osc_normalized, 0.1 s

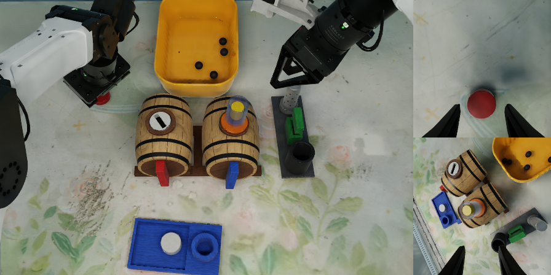R 378 -106 225, -4 51 -86, 79 -51 -34, 40. L 485 221 37, 28 26 -92, 74 -67 3, 54. Camera 11 4 730, 46 0 -89, 0 -100 0

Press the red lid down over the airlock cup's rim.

[0.058, -0.145, -0.064, 0.132, -0.044, -0.009, 0.13, 0.002, 0.001, -0.002, 0.000, 0.000, 0.000, -0.19]
